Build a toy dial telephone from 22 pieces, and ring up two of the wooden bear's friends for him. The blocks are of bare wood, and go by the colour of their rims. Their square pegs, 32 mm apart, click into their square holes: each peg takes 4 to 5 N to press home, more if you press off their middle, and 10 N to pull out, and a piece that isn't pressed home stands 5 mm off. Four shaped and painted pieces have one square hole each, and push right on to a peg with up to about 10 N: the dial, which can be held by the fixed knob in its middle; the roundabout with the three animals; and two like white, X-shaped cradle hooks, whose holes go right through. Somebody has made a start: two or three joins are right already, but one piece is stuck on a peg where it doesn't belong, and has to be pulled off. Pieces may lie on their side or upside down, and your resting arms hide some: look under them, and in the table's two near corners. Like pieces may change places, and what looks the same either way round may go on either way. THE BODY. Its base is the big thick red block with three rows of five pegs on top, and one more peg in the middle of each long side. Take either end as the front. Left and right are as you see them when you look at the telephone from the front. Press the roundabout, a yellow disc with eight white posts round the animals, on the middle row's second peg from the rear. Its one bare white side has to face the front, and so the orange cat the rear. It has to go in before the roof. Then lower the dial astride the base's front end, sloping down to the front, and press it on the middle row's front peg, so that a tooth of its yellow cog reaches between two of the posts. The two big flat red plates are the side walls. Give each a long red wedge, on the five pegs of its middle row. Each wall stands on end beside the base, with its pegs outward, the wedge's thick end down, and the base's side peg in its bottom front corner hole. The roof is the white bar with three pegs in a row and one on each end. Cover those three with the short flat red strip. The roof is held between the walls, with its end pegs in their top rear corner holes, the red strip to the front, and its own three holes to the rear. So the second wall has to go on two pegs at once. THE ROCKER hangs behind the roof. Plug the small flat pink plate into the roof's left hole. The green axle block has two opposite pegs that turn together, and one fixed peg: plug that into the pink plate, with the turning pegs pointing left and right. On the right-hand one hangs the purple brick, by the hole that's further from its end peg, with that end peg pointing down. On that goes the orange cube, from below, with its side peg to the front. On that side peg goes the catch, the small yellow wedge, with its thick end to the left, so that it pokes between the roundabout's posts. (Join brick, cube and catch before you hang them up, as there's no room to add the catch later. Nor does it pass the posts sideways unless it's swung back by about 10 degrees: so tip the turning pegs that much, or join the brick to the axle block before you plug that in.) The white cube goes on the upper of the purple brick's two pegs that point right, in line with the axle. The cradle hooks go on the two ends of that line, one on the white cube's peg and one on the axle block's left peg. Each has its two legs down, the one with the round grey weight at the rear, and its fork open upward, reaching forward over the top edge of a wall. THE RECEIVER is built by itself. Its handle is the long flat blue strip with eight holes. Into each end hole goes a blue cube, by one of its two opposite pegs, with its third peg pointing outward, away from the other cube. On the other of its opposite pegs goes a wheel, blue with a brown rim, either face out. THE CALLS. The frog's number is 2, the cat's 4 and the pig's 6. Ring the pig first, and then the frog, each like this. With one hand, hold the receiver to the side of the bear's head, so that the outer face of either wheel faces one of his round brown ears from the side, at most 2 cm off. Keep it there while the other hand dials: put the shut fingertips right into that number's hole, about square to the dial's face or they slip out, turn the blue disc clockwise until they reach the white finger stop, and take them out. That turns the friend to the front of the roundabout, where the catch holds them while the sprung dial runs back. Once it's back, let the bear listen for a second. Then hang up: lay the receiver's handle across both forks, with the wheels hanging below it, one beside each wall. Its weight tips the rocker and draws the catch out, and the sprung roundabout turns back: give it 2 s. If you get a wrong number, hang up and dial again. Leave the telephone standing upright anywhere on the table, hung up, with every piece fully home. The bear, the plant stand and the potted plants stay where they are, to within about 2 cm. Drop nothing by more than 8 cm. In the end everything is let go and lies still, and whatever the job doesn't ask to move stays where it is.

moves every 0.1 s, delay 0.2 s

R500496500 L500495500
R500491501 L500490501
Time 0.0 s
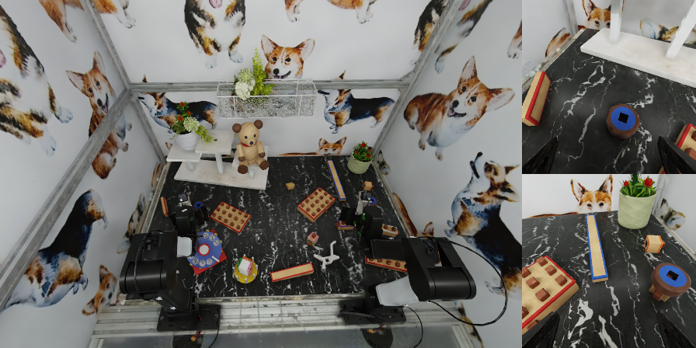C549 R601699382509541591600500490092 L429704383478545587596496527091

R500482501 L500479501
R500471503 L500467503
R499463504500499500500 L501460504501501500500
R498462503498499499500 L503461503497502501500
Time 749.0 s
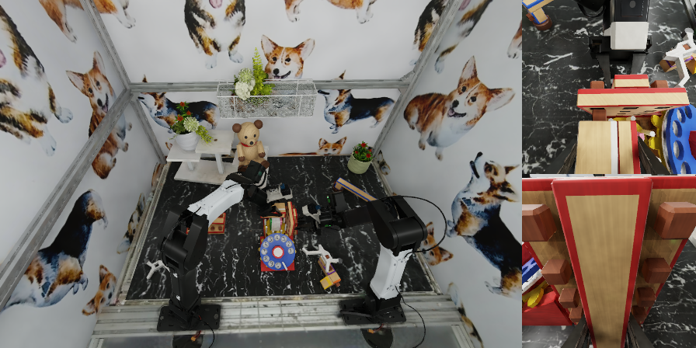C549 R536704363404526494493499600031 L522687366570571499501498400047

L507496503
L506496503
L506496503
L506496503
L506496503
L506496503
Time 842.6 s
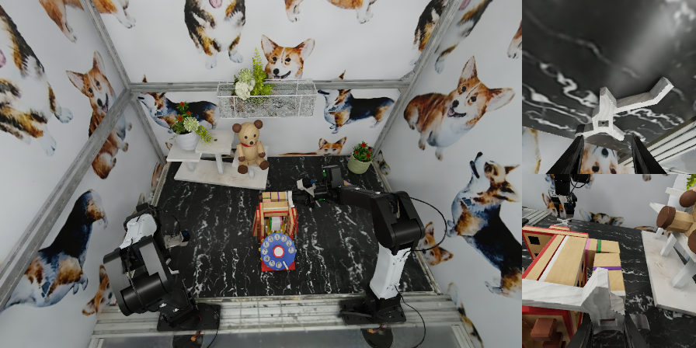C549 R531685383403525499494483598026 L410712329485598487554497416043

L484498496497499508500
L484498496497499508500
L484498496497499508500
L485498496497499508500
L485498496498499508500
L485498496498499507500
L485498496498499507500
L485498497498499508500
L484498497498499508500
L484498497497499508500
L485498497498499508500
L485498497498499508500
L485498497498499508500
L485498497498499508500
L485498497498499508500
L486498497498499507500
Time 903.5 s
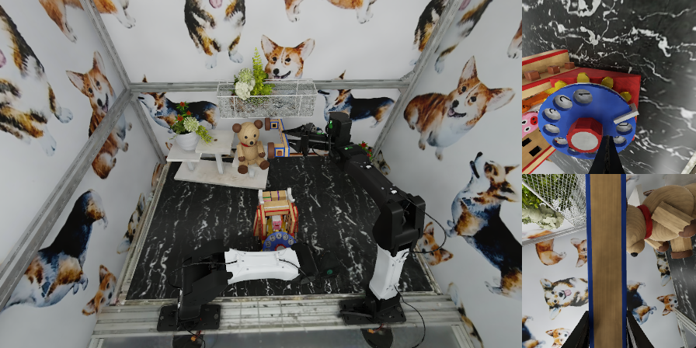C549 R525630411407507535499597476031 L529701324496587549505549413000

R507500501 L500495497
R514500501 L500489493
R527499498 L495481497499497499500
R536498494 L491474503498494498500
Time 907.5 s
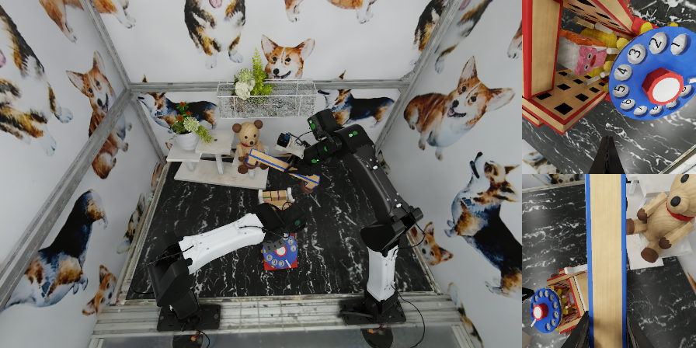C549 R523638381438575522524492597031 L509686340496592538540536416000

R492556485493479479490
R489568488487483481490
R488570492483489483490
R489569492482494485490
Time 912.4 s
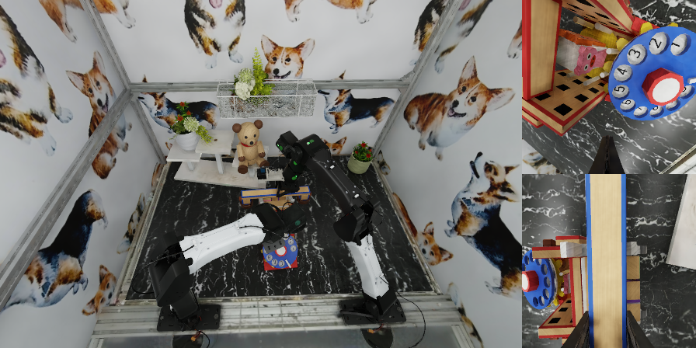C549 R516669377463593495490501600031 L509686340496593538540536416000

R501492495
R500499499500500500490
R499503501
R499503501
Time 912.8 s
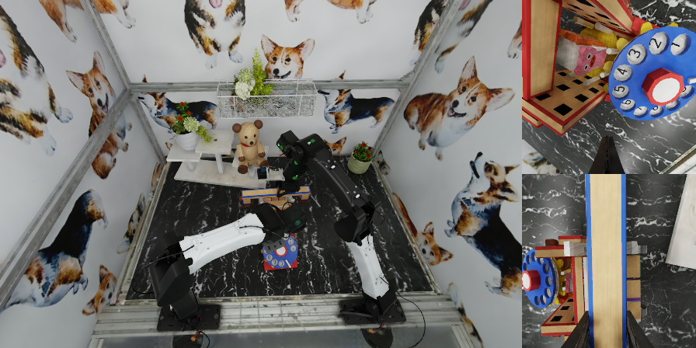C549 R516668377463593495490501600031 L509686340496593538540536416000

R500503500
R500503500
R500503499
R501502499
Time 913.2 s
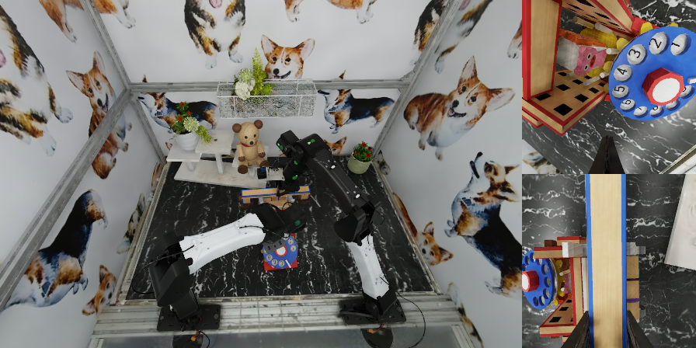C549 R516668377462593496490500600031 L509686340496593538540536416000

R501502499
R501502499
R501502499
R501502499
R501502499
R501502499
R501502499
R501502499
R501502499
R501502499
R500502499
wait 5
R500501499499500500518
R500500500499500500518
R500500499500500500516
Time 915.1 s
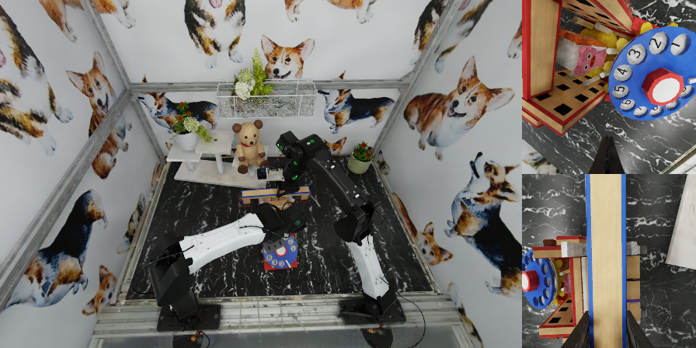C549 R516669377463593495490501600032 L509686340496593538540536416000

hold
hold
hold
R501498499
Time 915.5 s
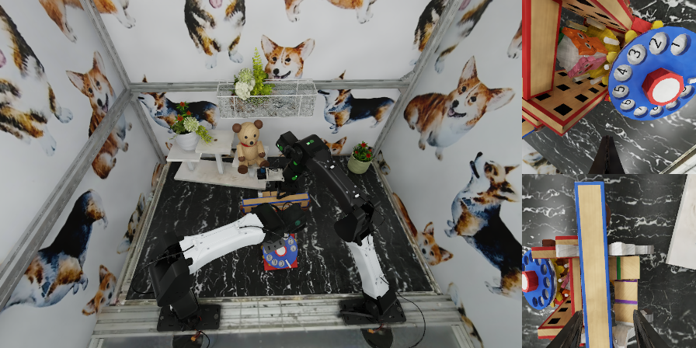C549 R516669377463593495490501600048 L509686340496593538540536416000

R501498499
R501498499
R501498499
R501498499
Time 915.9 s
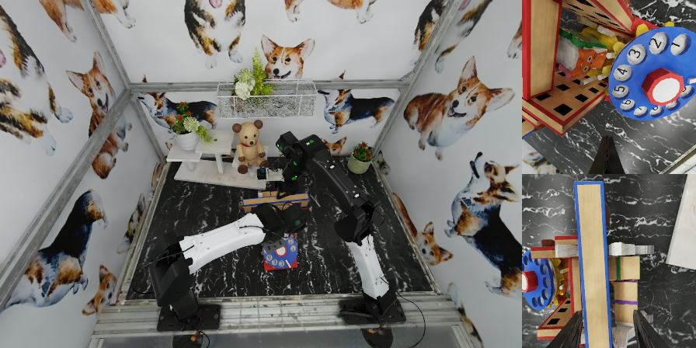C549 R516669377463593495490501600048 L509686340496593538540536416000

R501498499
R501498499
R501498499
R501498499
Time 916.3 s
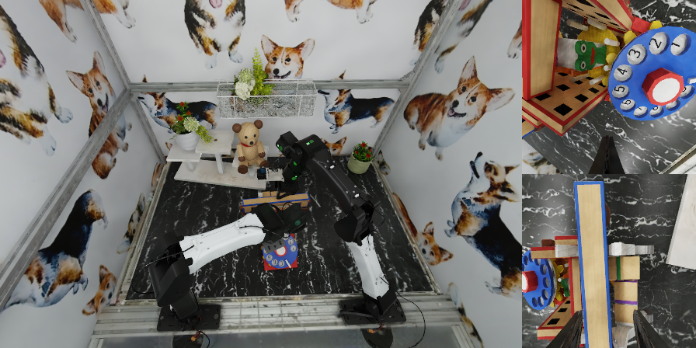C549 R516669377463593495490501600048 L509686340496593538540536416000

R501498499
R501498499
R501498499
R501498499
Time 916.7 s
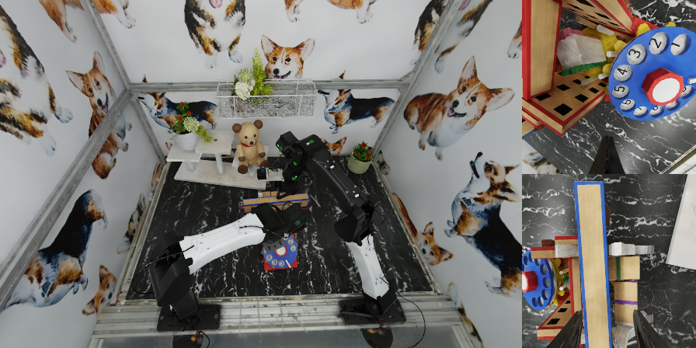C549 R516669377463593495490501600048 L509686340496593538540536416000

hold
hold
hold
hold
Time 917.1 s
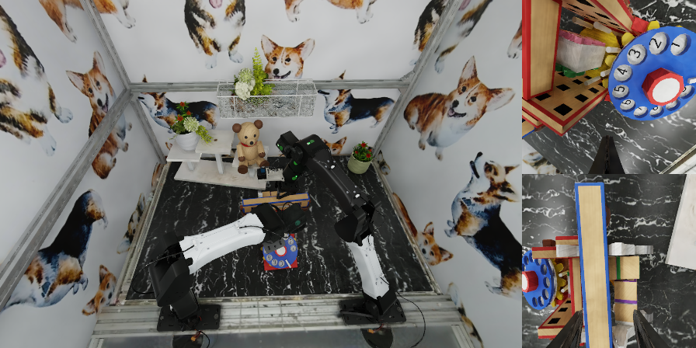C549 R516669377463593496490501600048 L509686340496593538540536416000

hold
hold
hold
hold
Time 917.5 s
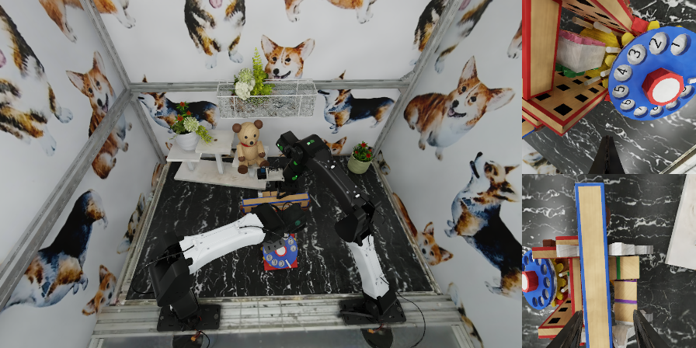C549 R516669377463593496490501600048 L509686340496593538540536416000

hold
hold
hold
hold
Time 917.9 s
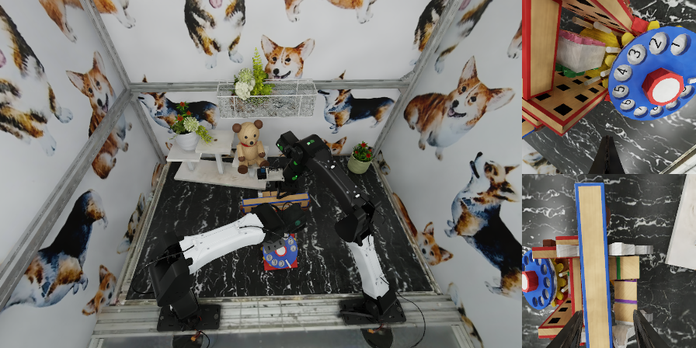C549 R516669377463593496490501600048 L509686340496593538540536416000

hold
hold
hold
hold
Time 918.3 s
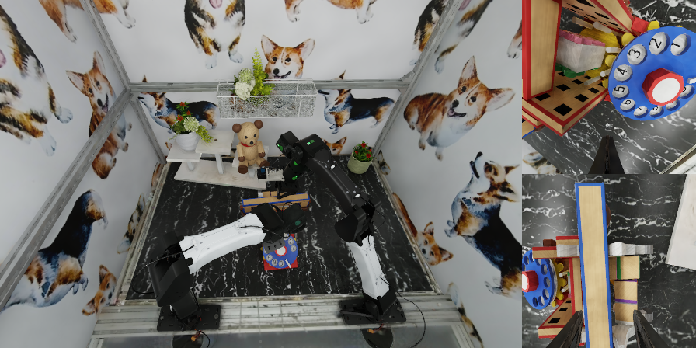C549 R516669377463593496490501600048 L509686340496593538540536416000

hold
hold
hold
hold
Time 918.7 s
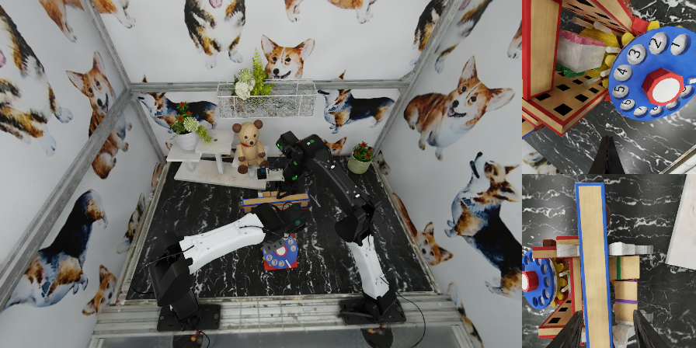C549 R516669377463593496490501600048 L509686340496593538540536416000

hold
hold
hold
hold
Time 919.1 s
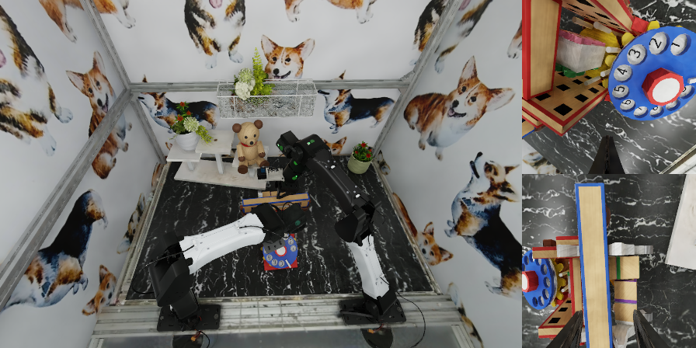C549 R516668377463593496490500600048 L509686340496593538540536416000

hold
R499501500499500500460
R500501500499500500460
R500502500499500500472
R500507499498500499494
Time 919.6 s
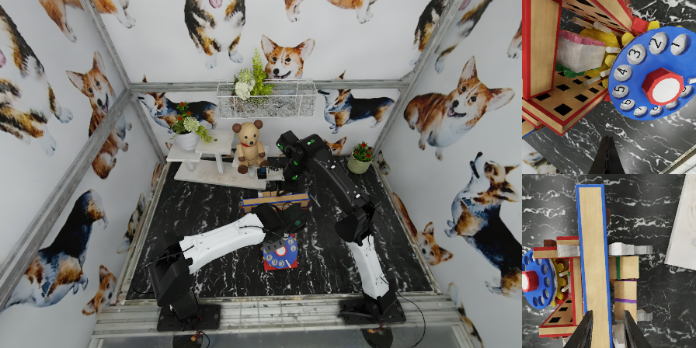C549 R516667377462592497490500600018 L509686340496593538540536416000

R499507499
R500507499
R500507499
R500507499
R500507499
R500507500
R500507500
R500507499
R500507499
R500507499
R500507499
R500507499
R500507499
R500507499
R500507500
R500507499
R500507499
R500507499
R500507499
R500507499
R500507499
R500507499
R500507500
R501507499
R500507499
R500507499
R500507499
R500507499
R501507499496500502500
R501506499495499505500
R502504498493498511514
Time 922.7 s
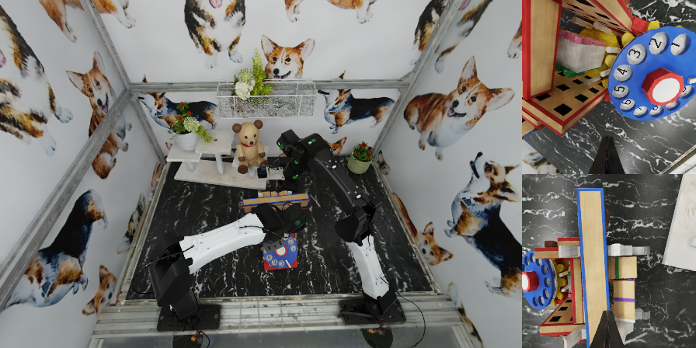C549 R516667377462592497490499599000 L509687340496593538540536416000

R504499501494498517508
R505495501495498522523
R503492500497498525516
R499492499498497525527
